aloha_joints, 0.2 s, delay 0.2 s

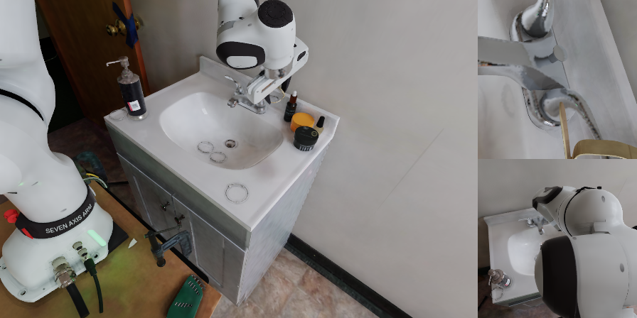R joints -37 17 27 -128 45 171 -86, 625 -130 99, 51 13 -85, 84 -30 46, 56. Camera -39 -440 534, 58 38 -72, 59 -80 6
[-0.649, 0.292, 0.477, -2.236, 0.791, 2.988, -1.501, 0.66]

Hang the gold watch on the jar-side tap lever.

[-0.653, 0.350, 0.490, -2.202, 0.801, 3.025, -1.526, 0.59]
